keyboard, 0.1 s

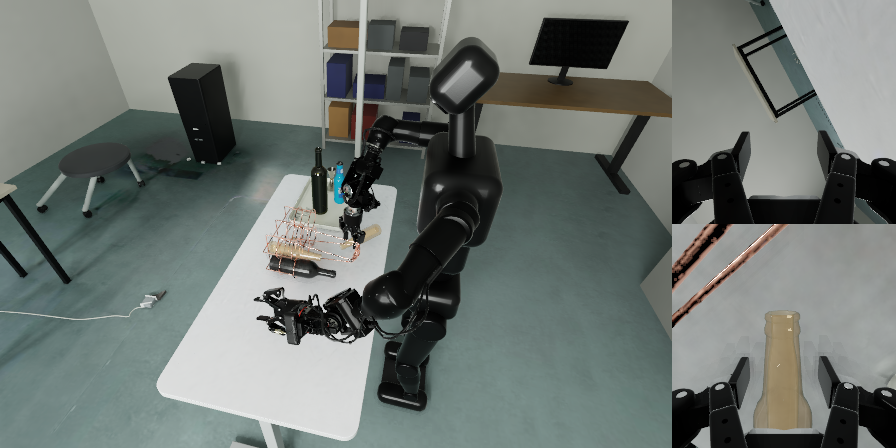R 58 995 1070, -4 100 -3, -58 0 81, 61. L -235 884 660, -89 30 34, 9 86 -51, 57. Camera 1020, 0 64 77, 100 0 0

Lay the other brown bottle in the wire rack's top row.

R> x40 L> x1
